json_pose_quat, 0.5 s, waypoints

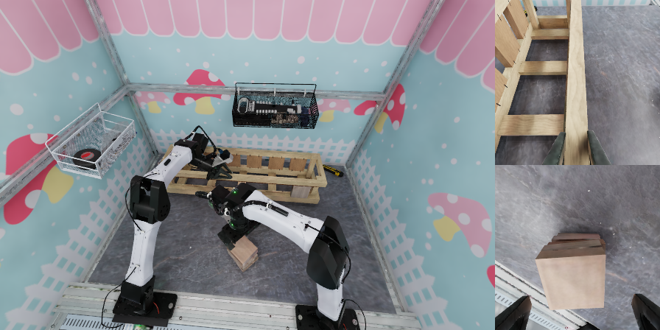R 200 -1 142, 2 1 -100, 72 -69 1, 93. L 458 71 175, -1 -84 -54, -100 1 0, 19. Camera -105 -41 824, 70 4 -72, 7 -100 1
{"right": {"position": [0.200, -0.001, 0.142], "rotation": [0.000, -0.919, -0.394, -0.009], "gripper": 0.093}, "left": {"position": [0.458, 0.071, 0.175], "rotation": [0.343, 0.615, -0.624, 0.338], "gripper": 0.019}}

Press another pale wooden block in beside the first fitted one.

{"right": {"position": [0.186, -0.007, 0.135], "rotation": [-0.014, -0.908, -0.416, 0.047], "gripper": 0.094}, "left": {"gripper": 0.000}}
